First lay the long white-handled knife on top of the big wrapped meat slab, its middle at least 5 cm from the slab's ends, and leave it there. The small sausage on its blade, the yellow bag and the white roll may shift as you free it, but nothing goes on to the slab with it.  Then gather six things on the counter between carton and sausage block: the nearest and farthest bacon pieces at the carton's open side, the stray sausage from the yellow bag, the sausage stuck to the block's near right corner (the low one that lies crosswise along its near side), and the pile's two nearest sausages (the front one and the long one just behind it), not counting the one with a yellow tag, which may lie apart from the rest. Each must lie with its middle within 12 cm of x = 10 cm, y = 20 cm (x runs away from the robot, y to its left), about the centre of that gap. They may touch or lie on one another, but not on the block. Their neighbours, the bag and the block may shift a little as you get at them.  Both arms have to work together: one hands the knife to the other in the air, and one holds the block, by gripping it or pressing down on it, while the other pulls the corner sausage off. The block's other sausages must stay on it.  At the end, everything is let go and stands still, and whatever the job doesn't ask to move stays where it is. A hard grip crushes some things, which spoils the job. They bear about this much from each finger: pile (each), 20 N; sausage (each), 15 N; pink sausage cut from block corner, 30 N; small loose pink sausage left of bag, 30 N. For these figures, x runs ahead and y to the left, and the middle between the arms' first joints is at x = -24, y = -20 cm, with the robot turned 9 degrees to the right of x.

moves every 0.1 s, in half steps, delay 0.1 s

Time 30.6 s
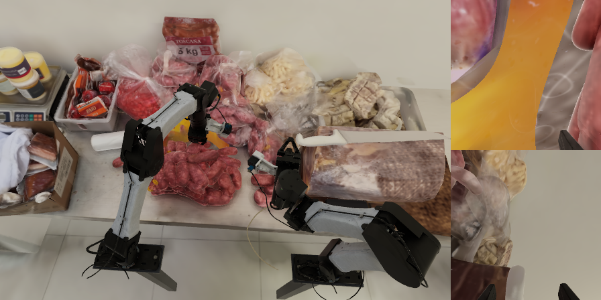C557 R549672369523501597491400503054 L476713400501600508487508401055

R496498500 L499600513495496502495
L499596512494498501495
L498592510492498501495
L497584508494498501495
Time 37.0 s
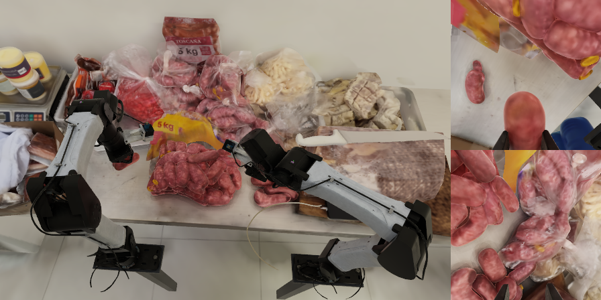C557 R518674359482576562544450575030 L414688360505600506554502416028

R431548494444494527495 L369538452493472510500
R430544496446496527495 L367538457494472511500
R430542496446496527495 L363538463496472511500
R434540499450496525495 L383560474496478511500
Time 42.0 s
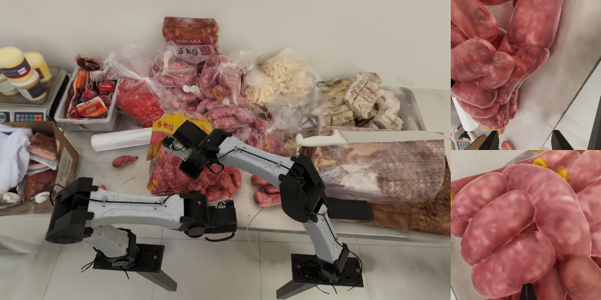C557 R466700360460589521548501587000 L479704327485574566508567427046

R474506510506502508500 L588562506552518494500
R475510509506500508500 L571542507542514492500
R475510509508500507500 L549506511528508485500
R475510509508500507500 L536486512520504482500
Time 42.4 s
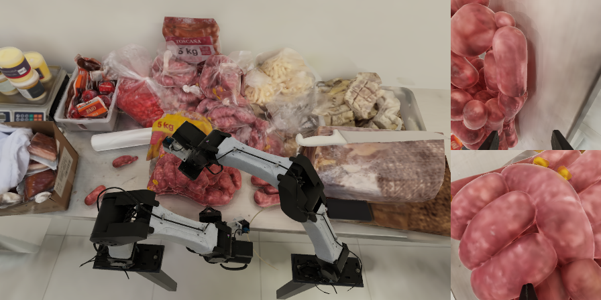C557 R466700360460589521549501587000 L486714326488562578500578438046

R475510509507500506500 L525480511515502484500
R475510509507500506500 L519480509512500488500
R475510509505500506500 L516482506510500489500
R475510509505500506500 L516482506508500490500
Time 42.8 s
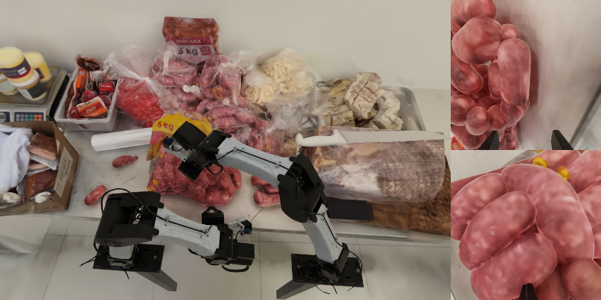C557 R466700360460589521549501587000 L487713327489560579502580440046

R475510509505500506500 L515484504507502492500
R475510509505500506500 L512488503506502493500
R475510509505500506500 L511490500504500494500
R475510509505500506500 L506494499
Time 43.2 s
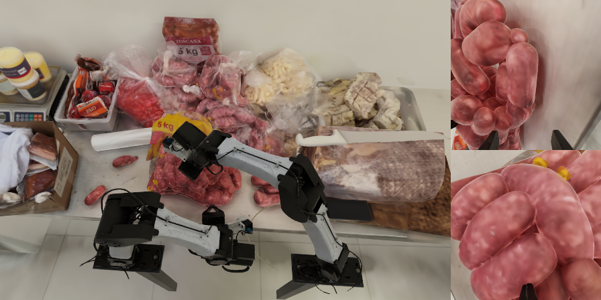C557 R466700360460589521549501587000 L489712328491558581504582443046

R475510509505500506500 L504496500
R475510509505500506500
R475510509505500506500
R475510509505498506500
R475510509505498506500 L511508515499504498500
R475510509505500506500 L522516530498506496500
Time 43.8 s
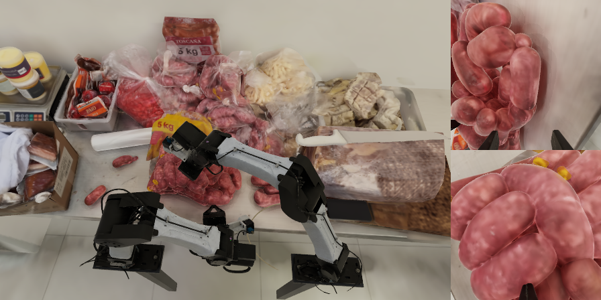C557 R466700360460589521549501587000 L490712328493557582505582443046

R475510509505498506500 L512532552499506498500
R475510509505498506500 L495544572501502502500
R475510509505500506500 L485546568500502504500
R475510509505498506500 L491538557500502504500
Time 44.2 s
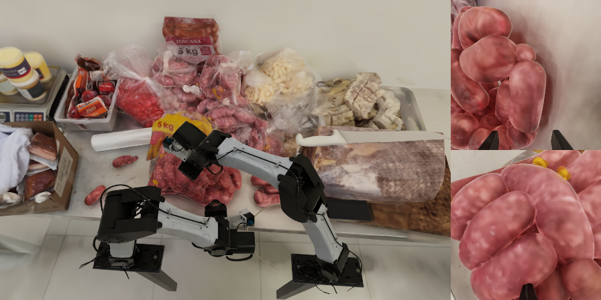C557 R466700360460589521549501587000 L489717337492558581507581442046

R475510509505498506500 L499528536
R475510509505498506500 L499522522
R475510509505498506500 L496520511500504504500
R475510509505500506500 L493518510
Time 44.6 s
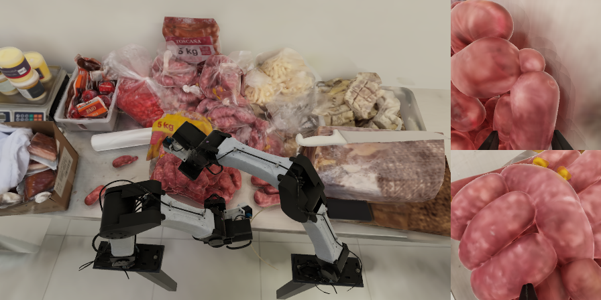C557 R466700360460589521549501587000 L490719341493558581506581442046

R475510509505498506500 L491516509
R475510509505498506500 L491514509
R475510509505500506500 L491514509
R475510509505498506500 L490514507
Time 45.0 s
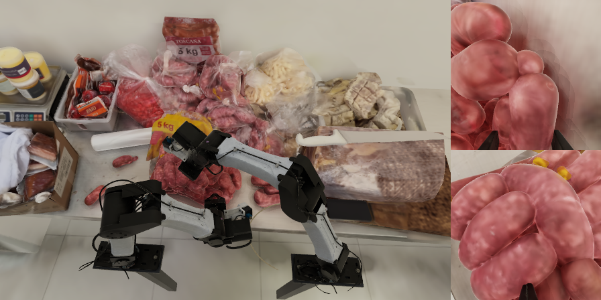C557 R466700360460589521549501587000 L490719341494558581506581442046

R475510509505498506500 L492512506500500504495
R475510509505498506500 L493510503500500504495
R475510509505498506500 L494508501500500504493
R475510509505500506500 L494508501500500504506
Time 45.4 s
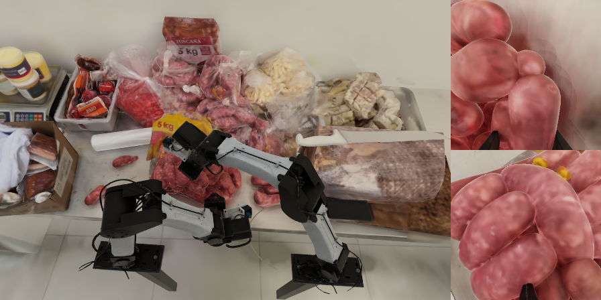C557 R466700360460589521549501587000 L489719342494558582506582443044

R475510509505500506500 L494508501
R475510509505498506500 L494508501
R475510509505498506500 L494508501
R475510509505498506500 L494508501
R477510508505498506500 L494508501
R475510509505498506500 L494508501
R475510509505498506500 L494508501
R475510509505498506500 L494508501
R475510509505498506500 L494508501
R475510509505498506500 L494508501
R475510509505498506500 L494508501
R475510509505498506500 L494508501
R475510509505498506500 L494508501
R477510508505498506500 L494508501
R475510509505498506500 L489508496498498505500
R475510509505498506500 L486506493499498507500
R475510509505498506500 L482500484497496508500
R475510509505498506500 L480492476497496508500
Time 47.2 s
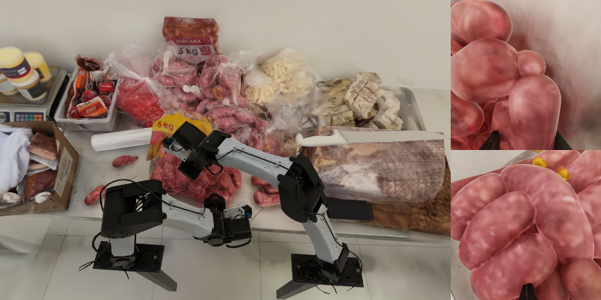C557 R466700360460589521549501587000 L489720342493557582506582443044

R475510509505498506500 L481478463498496510500
R475510509505498506500 L478462451498498514500
R477510508505498506500 L494438448499500507506
R477510508505498506500 L507418453500500500500
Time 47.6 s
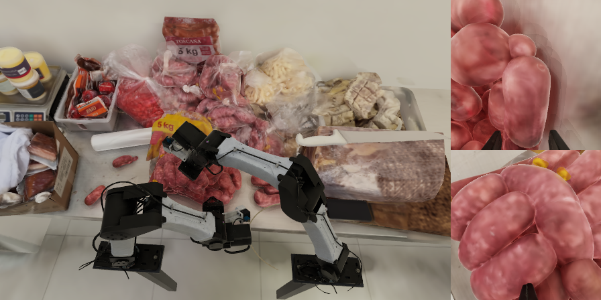C557 R466700360460589522549501587000 L488717336490558581502582442040

R477510508505498506500 L510418465499500494500
R477510508505498506500 L507426473500498491506
R477510508505498506500 L498450481
R477510508505498506500 L494468487
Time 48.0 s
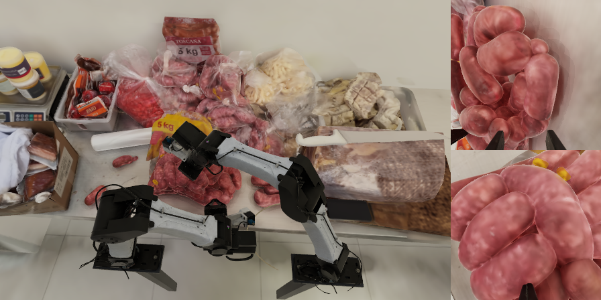C557 R466700360460589522549501587000 L490708333492557581504582443035

R477510508505498506500 L495476489499500498506
R477510508505498506500 L500478489
R477510508505498506500 L502478490
R477510508505498506500 L504478489499500494506
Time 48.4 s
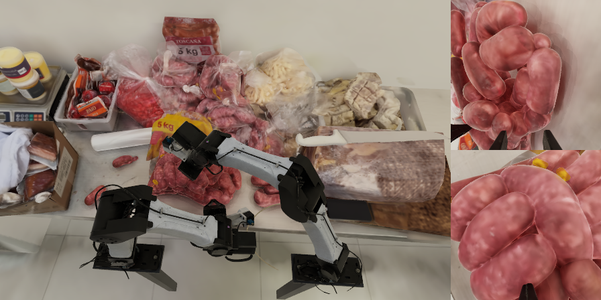C557 R466700360460589522549501587000 L489708332490557581503582443032

R477510508505498506500 L505480491
R477510508505498506500 L504488494
R477510508505498506500 L501496497499500498506
R477510508505498506500
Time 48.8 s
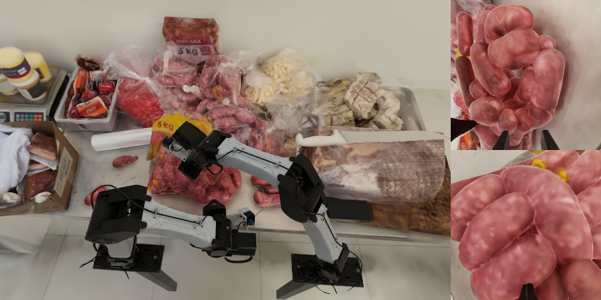C557 R466700360460589522549501587000 L489705332492557582505582443026

R477512508505498506500
R477510508505498506500 L500502500498500501506
R479512507505498506500
R477510508505498506500
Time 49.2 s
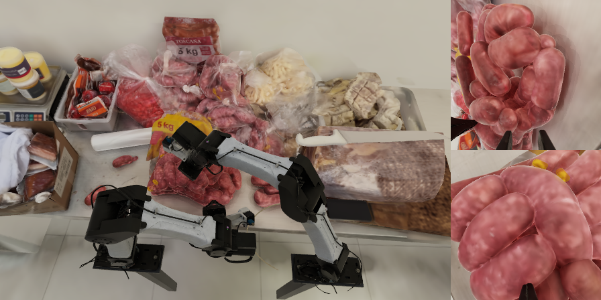C557 R466700361460589522549501587000 L489705332492557582505582443022

R477510508505498506500 L502502499498500501506
R477510508505498506500
R477512508505498506500
R477510508505498506500 L499502498498500501506
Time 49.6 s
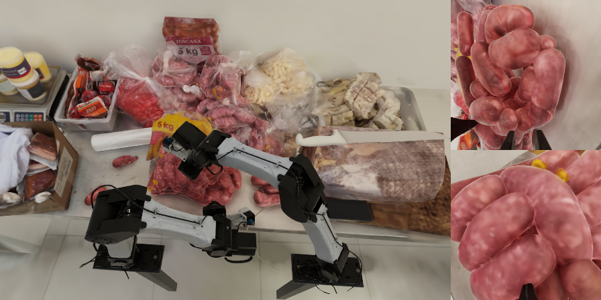C557 R466700361460589522549501587000 L490705331492557582506582443019

R479510507505498506500
R477510508505498506500
R476510506505498506500 L498502501501500502506
R477510508505498506500
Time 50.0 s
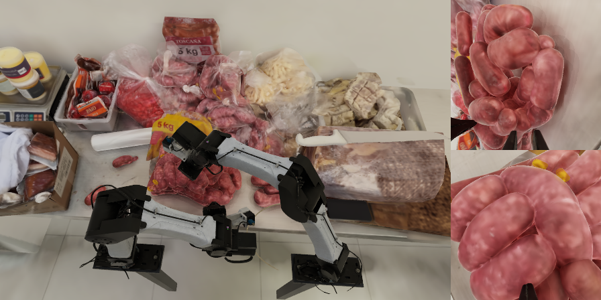C557 R466700361460589522549501587000 L489705331492558581505582442013

R477510508505498506500
R477510508505498506500 L500502500500500500506
R477510508505498506500
R477510508505498506500
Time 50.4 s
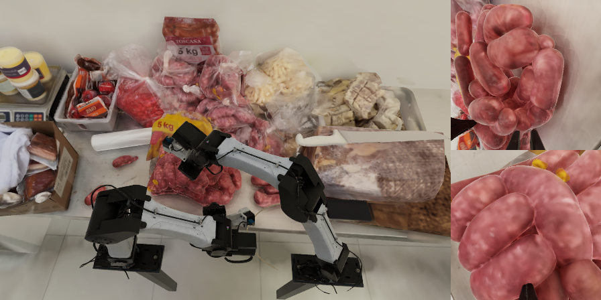C557 R466700361460589522549501587000 L489705331492558581505582442009

R477510508505498506500 L500502500500500500506
R479510507505498506500
R477510508505498506500
R477510508505498506500 L500502500500500500506
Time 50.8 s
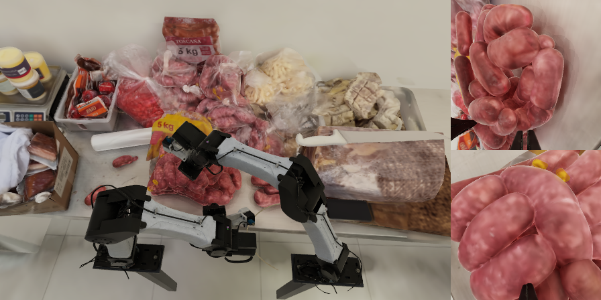C557 R466700361460589522549501587000 L489705331492558581505582442005

R477510508505498506500
R476510506505498506500
R479510507505498506500 L500502500500500500506
R479512507505498506500
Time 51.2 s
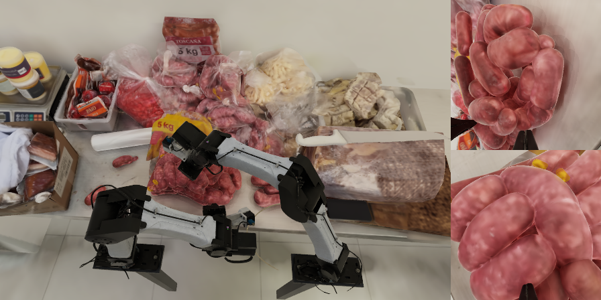C557 R466700361460589522549501587000 L489705331492558581505582442000

R476512506505498506500
R476510506505498506500 L500500500500500500506
R477510508505498506500
R479512507504498505500 L506514504501502497515
R479510507504498505500 L514526507501502493515
R476510506504498505500 L509550511501502497538
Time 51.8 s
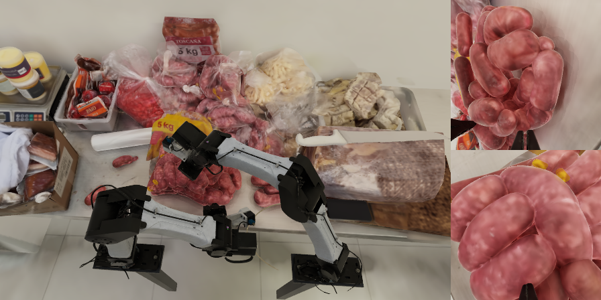C557 R466700361460589522549501587000 L491706331494558581507581442014

R477510508505498506500 L501568517501502502529
R477510508505498506500 L493566527501502506522
R477510508504498505500 L489552534502500504507
R477510508505498506500 L496530530
